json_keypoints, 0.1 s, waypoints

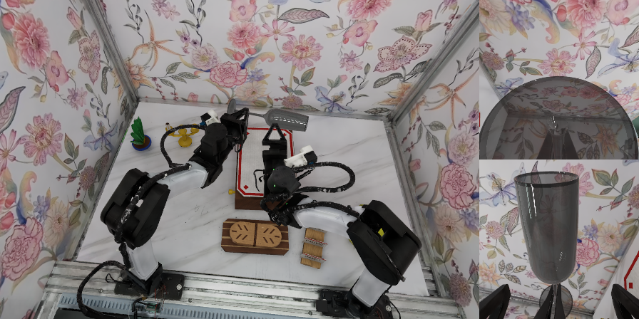R 401 -32 264, 99 1 11, 11 -16 -98, 94. L 486 66 267, 92 -38 4, 2 13 99, 7. Camera -101 41 899, 54 4 -84, 9 -100 2
{"right": {"points": [282.0, -33.4, 251.1, 394.9, -23.1, 320.1, 407.5, -41.4, 208.7]}, "left": {"points": [375.4, 111.5, 262.4, 486.6, 67.8, 280.2, 486.1, 64.2, 253.1]}}

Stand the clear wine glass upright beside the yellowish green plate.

{"right": {"points": [282.0, -34.7, 250.8, 394.6, -23.0, 320.2, 407.7, -41.8, 208.9]}, "left": {"points": [375.8, 111.4, 260.3, 486.8, 66.6, 273.4, 486.4, 64.2, 253.6]}}
